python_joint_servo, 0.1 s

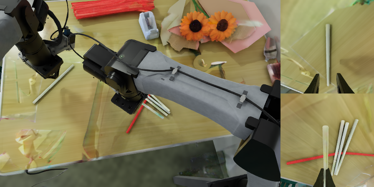R joints 47 125 107 -74 11 1, 308 -31 73, 12 -16 -98, 70 -68 20, 5. L joints -13 132 116 -74 1 34, 433 207 60, -1 -1 -100, -73 -68 2, 31. Camera 119 36 621, 34 -14 -93, -18 -98 9
right.servo_j([0.816, 2.187, 1.871, -1.297, 0.201, 0.024])
right.gripper.move(0.005)
left.servo_j([-0.228, 2.303, 2.019, -1.299, 0.011, 0.595])
left.gripper.move(0.031)

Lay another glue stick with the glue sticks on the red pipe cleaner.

right.servo_j([0.812, 2.190, 1.855, -1.289, 0.203, 0.018])
right.gripper.move(0.000)
left.servo_j([-0.229, 2.300, 2.012, -1.302, 0.007, 0.597])
